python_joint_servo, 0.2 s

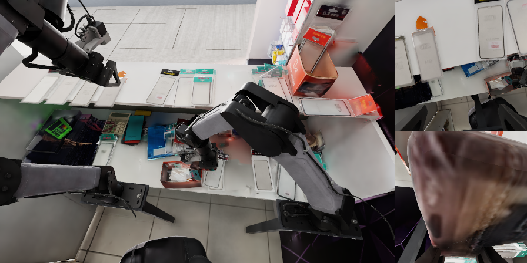R joints 62 140 85 -46 6 -33, 182 1 -204, -3 -22 -97, 100 8 -4, 35. L joints 5 71 84 -78 3 18, 264 326 168, 41 -1 -91, -21 -97 -9, 89. Camera -83 -8 474, 52 11 -84, 12 -99 -6
right.servo_j([1.074, 2.436, 1.478, -0.811, 0.097, -0.575])
right.gripper.move(0.035)
left.servo_j([0.088, 1.245, 1.458, -1.353, 0.058, 0.308])
left.gripper.move(0.089)

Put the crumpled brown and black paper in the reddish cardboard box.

right.servo_j([1.124, 2.508, 1.645, -0.936, 0.082, -0.637])
right.gripper.move(0.030)
left.servo_j([0.151, 1.282, 1.594, -1.423, 0.107, 0.246])
left.gripper.move(0.090)
